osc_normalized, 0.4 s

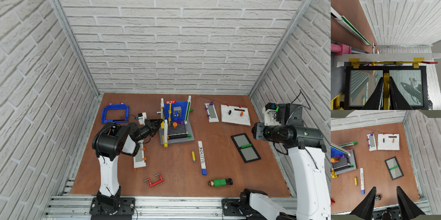R 248 -339 291, 56 -7 -83, -14 -99 -1, 42. L 406 93 127, 61 -79 0, -1 -1 100, 10. Camera -121 68 897, 62 0 -78, 1 -100 1

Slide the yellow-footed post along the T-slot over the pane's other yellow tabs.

[0.000, 0.000, 0.000, 0.000, 0.000, 0.000, 0.03, 0.011, 0.001, 0.001, 0.000, 0.000, 0.000, 1.00]
